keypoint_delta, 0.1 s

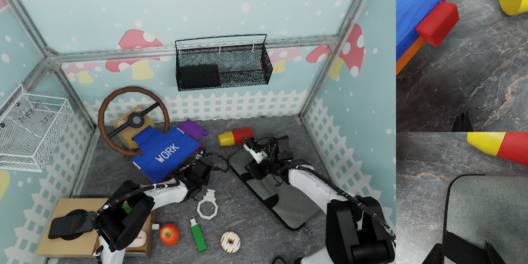R 192 758 449, -41 76 50, 80 4 60, 37. L -24 818 472, 7 65 75, 97 14 -21, 0. Camera 861, -3 77 64, 100 3 0

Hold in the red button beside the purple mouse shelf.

R449499561456443517454443533 L506478506509489507509491507
